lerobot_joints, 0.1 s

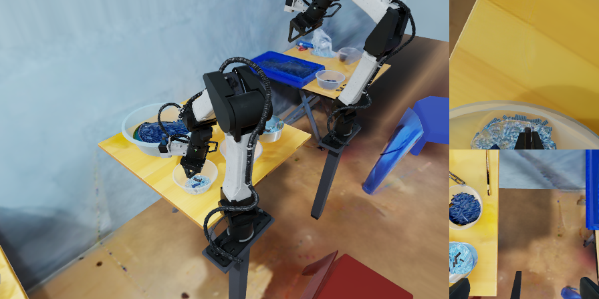R joints -12 76 99 -84 -7 -12, 274 -350 328, 50 1 -87, 2 -100 0, 94. L joints -21 88 44 -38 -14 -51, 260 252 33, 21 17 -96, 52 -86 -4, 5. Camera -280 681 676, 52 -58 -62, -74 -67 0
{"right_j1.pos": -12.5, "right_j2.pos": 76.3, "right_j3.pos": 99.2, "right_j4.pos": -83.8, "right_j5.pos": -6.6, "right_j6.pos": -11.8, "right_grip.pos": 100, "left_j1.pos": -21.4, "left_j2.pos": 87.8, "left_j3.pos": 44.3, "left_j4.pos": -38.3, "left_j5.pos": -14.0, "left_j6.pos": -51.2, "left_grip.pos": 6}

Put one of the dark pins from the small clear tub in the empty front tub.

{"right_j1.pos": -12.5, "right_j2.pos": 76.3, "right_j3.pos": 99.2, "right_j4.pos": -83.8, "right_j5.pos": -6.6, "right_j6.pos": -11.8, "right_grip.pos": 100, "left_j1.pos": -21.1, "left_j2.pos": 83.3, "left_j3.pos": 49.7, "left_j4.pos": -47.3, "left_j5.pos": -13.1, "left_j6.pos": -51.0, "left_grip.pos": 0}
